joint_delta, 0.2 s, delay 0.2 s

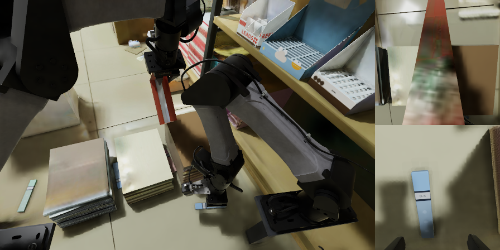R joints 44 158 37 34 1 -42, 143 -177 76, 4 2 -100, 99 -10 4, 64. L joints -45 143 136 -73 -14 -56, 396 -25 409, 28 7 -96, 20 -98 -1, 23. Camera -81 -2 761, 63 -15 -76, -15 -99 8

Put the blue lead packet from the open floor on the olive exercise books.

R503547528500490492499 L498493499501494497477
